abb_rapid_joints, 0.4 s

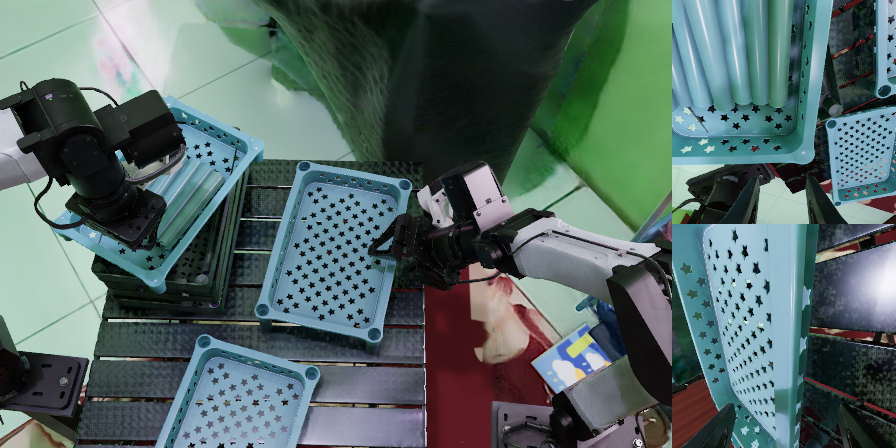R joints 35 87 39 -10 -32 51, 219 -135 63, 7 69 -72, -8 -71 -70, 74. L joints -52 85 84 -87 1 -30, 153 199 201, 0 -4 -100, -39 -92 4, 35. Camera -220 -93 988, 47 5 -88, 11 -99 0
T_ROB_R: MoveAbsJ [35.1,86.9,39.3,-10.2,-31.6,50.8], vmax, fine, tool0;
T_ROB_R: g_MoveTo 73.9;
T_ROB_L: MoveAbsJ [-51.9,85.0,84.5,-87.5,1.4,-29.5], vmax, fine, tool0;
T_ROB_L: g_MoveTo 35.2;

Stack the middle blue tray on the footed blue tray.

T_ROB_R: MoveAbsJ [26.7,79.9,37.2,-18.8,-35.9,42.4], vmax, fine, tool0;
T_ROB_R: g_MoveTo 74.1;
T_ROB_L: MoveAbsJ [-68.0,79.9,77.9,-85.0,2.3,-50.8], vmax, fine, tool0;
T_ROB_L: g_MoveTo 37.9;
